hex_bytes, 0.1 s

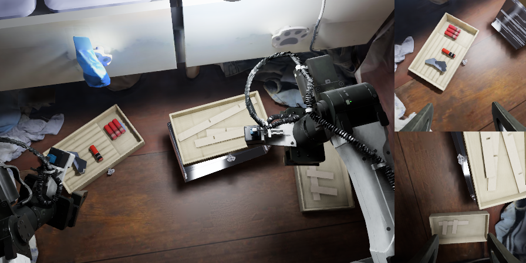R 183 739 223, -18 98 4, -3 -5 100, 60. L -268 776 140, 21 83 52, 93 0 -37, 70. Camera 967, 0 95 32, 100 0 0

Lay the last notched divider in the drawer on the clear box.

7E77F87FA8028058105C080080080080080080040A
